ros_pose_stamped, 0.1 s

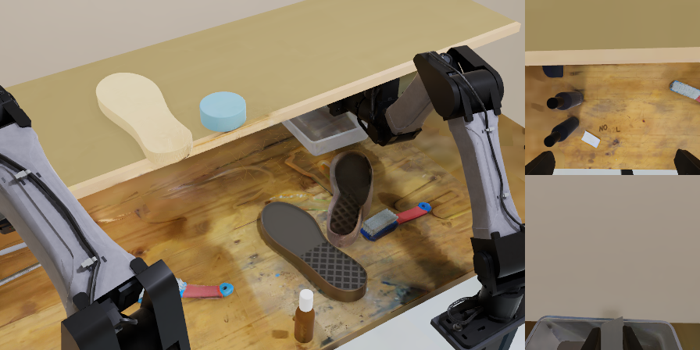R 599 -383 123, 100 0 -9, 0 -100 2, 18. L 272 360 310, 44 1 -90, 1 -100 -1, 92. Camera -364 356 854, 66 -39 -64, -51 -86 0
right_pose: {position: {x: 0.5992, y: -0.3834, z: 0.1228}, orientation: {x: 0.738, y: 0.006, z: 0.675, w: 0.005}}
right_gripper: {position: 0.0180}
left_pose: {position: {x: 0.2715, y: 0.3601, z: 0.3105}, orientation: {x: -0.974, y: -0.005, z: -0.227, w: 0.006}}
left_gripper: {position: 0.0920}

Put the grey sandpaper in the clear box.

right_pose: {position: {x: 0.6126, y: -0.3856, z: 0.0687}, orientation: {x: 0.804, y: -0.010, z: 0.595, w: 0.005}}
right_gripper: {position: 0.0132}
left_pose: {position: {x: 0.2715, y: 0.3601, z: 0.3105}, orientation: {x: -0.974, y: -0.005, z: -0.227, w: 0.005}}
